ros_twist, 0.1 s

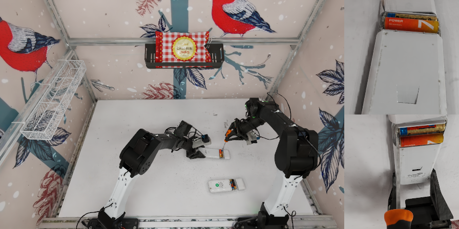R 368 -209 120, -2 60 -80, -98 13 13, 23. L 346 -97 14, -5 -80 -60, -100 4 2, 57. Camera -126 70 885, 64 -1 -77, -1 -100 0

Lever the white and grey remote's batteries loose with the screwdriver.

right_twist: {linear: {x: 0.000, y: -0.002, z: -0.025}, angular: {x: -0.01, y: 0.09, z: 0.00}}
right_gripper: {position: 0.012}
left_twist: {linear: {x: 0.000, y: 0.000, z: 0.000}, angular: {x: 0.00, y: 0.00, z: 0.00}}
left_gripper: {position: 0.042}
